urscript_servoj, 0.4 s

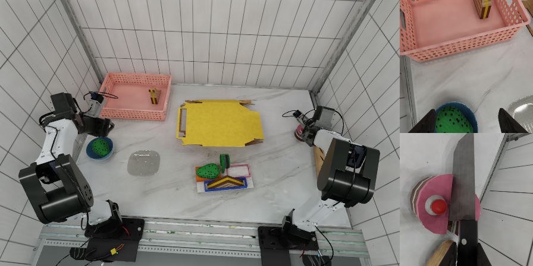R joints -17 98 55 -4 14 -58, 411 -466 85, 57 -42 -71, 37 -63 68, 20. L joints 27 81 61 -37 26 34, 347 395 161, 62 -16 -77, -25 -97 -1, 74. Camera -145 0 856, 56 3 -83, 5 -100 1
servoj([-0.2954, 1.7124, 0.9645, -0.0679, 0.2409, -1.0185]) # right
rq_move(199) # right
servoj([0.4644, 1.4110, 1.0561, -0.6444, 0.4472, 0.5889]) # left
rq_move(50) # left

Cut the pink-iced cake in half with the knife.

servoj([-0.1933, 1.8898, 1.3150, -0.2453, 0.2294, -0.3338]) # right
rq_move(255) # right
